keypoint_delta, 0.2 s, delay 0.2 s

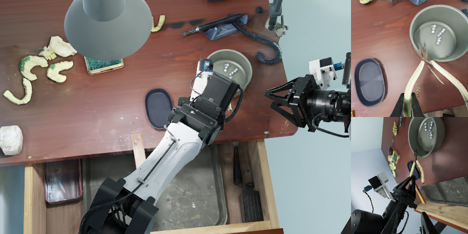R 201 925 426, -73 57 37, 44 81 -38, 33. L 55 1033 460, 1 82 58, 99 6 -10, 10. Camera 1119, 0 92 39, 100 0 0

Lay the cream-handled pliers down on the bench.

R505466475515539488543533493 L510509476435465538456467522
